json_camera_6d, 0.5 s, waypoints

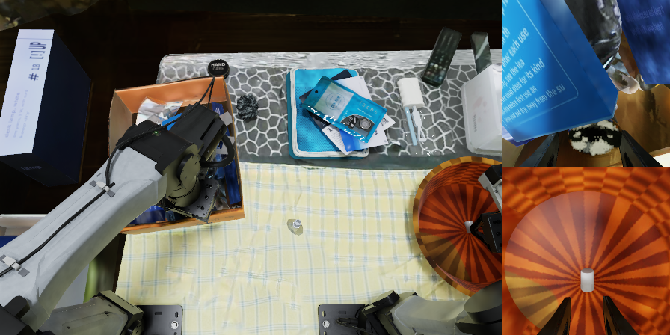R 452 118 664, -3 16 99, 98 -16 6, 32. L -113 67 642, -2 35 94, 95 30 -9, 57. Camera 719, 0 -35 -94
{"right": {"position": [0.452, 0.118, 0.664], "rotation": [-0.171, -0.974, 0.149, 0.985, -0.163, 0.059], "gripper": 0.032}, "left": {"position": [-0.113, 0.067, 0.642], "rotation": [0.312, -0.888, 0.337, 0.950, 0.300, -0.089], "gripper": 0.057}}

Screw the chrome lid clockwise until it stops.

{"right": {"position": [0.452, 0.118, 0.663], "rotation": [-0.171, -0.974, 0.150, 0.985, -0.163, 0.059], "gripper": 0.032}, "left": {"position": [-0.110, 0.065, 0.632], "rotation": [-0.134, -0.927, 0.351, 0.991, -0.124, 0.052], "gripper": 0.065}}
